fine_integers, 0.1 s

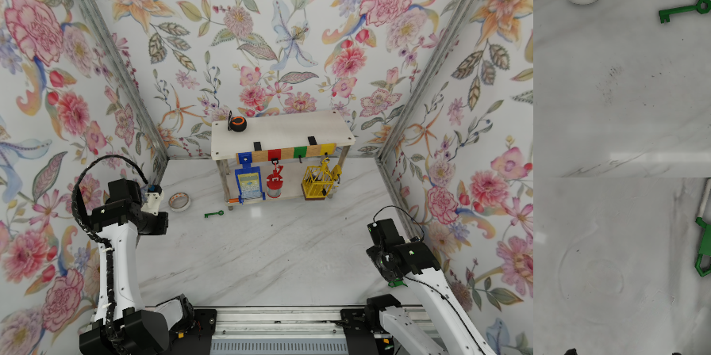R 148 -334 134, 29 -28 -91, -88 -45 -15, 49. L 236 372 223, 40 -1 -92, -1 -100 1, 24. Camera -110 31 878, 64 1 -77, 0 -100 -1
14849,-33377,13416,25344,-16044,6218,4857,23599,37224,22253,30637,-148,6349,2361

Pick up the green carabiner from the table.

14292,-35099,11708,25536,-15693,5181,4964,23597,37223,22243,30637,-147,6347,2390
